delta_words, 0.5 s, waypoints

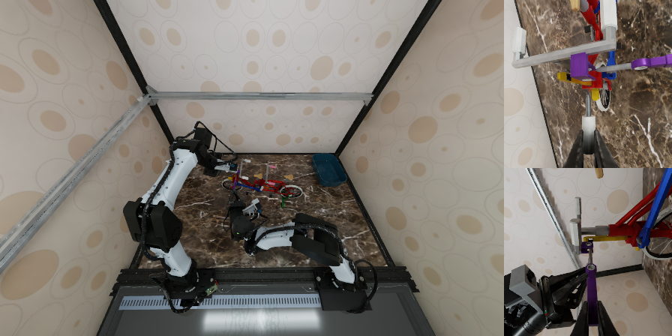R -73 584 354, -16 -8 98, -25 97 4, 9. L -128 554 456, 37 86 34, -20 43 -88, 11. Camera 793, 1 76 65, 100 -1 0

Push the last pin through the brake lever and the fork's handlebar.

R left 1 up 1 away 15 ccw 1 close 9 L right 0 close 11
